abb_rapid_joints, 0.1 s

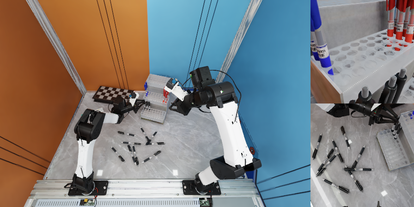R joints 19 87 125 -91 -24 -28, 264 -138 397, 36 56 -74, 83 -56 -3, 27. L joints -17 128 74 51 41 4, 516 29 140, 52 -85 -9, -85 -52 -2, 14. Camera -126 -55 878, 65 0 -76, 0 -100 0
T_ROB_R: MoveAbsJ [19.1,87.3,124.8,-91.0,-24.4,-28.4], vmax, fine, tool0;
T_ROB_R: g_MoveTo 26.6;
T_ROB_L: MoveAbsJ [-17.4,127.7,73.9,50.6,41.4,4.1], vmax, fine, tool0;
T_ROB_L: g_MoveTo 13.7;

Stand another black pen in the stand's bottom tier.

T_ROB_R: g_MoveTo 27.6;
T_ROB_L: MoveAbsJ [-17.4,127.8,74.0,50.0,41.5,4.1], vmax, fine, tool0;
T_ROB_L: g_MoveTo 0.0;
